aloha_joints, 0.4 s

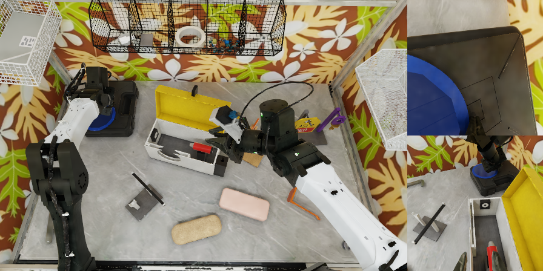R joints 24 88 73 -19 -40 -23, 350 -28 271, 31 85 -43, 94 -35 -1, 26. L joints 2 140 117 -32 -16 -76, 605 370 70, 55 30 -78, 84 -20 51, 0. Camera 66 -2 834, 46 -1 -89, 1 -100 1
[0.032, 2.437, 2.050, -0.564, -0.287, -1.327, 0.00, 0.415, 1.544, 1.281, -0.332, -0.702, -0.405, 0.28]

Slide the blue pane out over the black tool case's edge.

[0.063, 2.357, 1.933, -0.646, -0.232, -1.263, 0.00, 0.415, 1.544, 1.281, -0.332, -0.702, -0.405, 0.27]
